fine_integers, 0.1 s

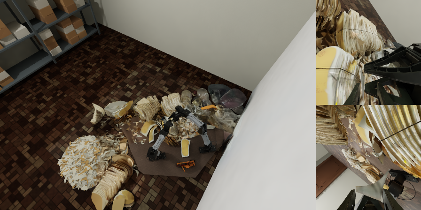R 333 105 284, 1 75 -66, -58 -53 -62, 42. L 314 118 291, 83 -38 -41, -3 -76 65, 26. Camera -552 382 1973, 55 -8 -83, -15 -99 0
33273,10548,28376,-22021,7075,3028,4184,31379,11808,29148,21780,4020,11796,2634

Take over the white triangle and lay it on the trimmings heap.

33271,10545,28373,-22015,7057,3005,3690,32341,11474,28187,21969,3888,11635,2641
